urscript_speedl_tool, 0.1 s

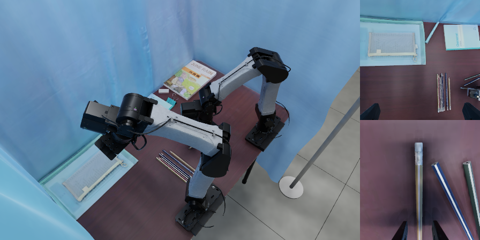R 91 979 656, 0 100 0, -66 0 75, 31. L -190 668 443, -30 85 43, 66 -14 74, 94. Camera 1005, -1 80 60, 100 1 0

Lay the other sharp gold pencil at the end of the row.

speedl(in_tool([0.000, -0.003, 0.023, 0.00, 0.00, 0.00]), a=5) # right
rq_move(168) # right
speedl(in_tool([0.000, 0.000, 0.000, 0.00, 0.00, 0.00]), a=5) # left
rq_move(0) # left
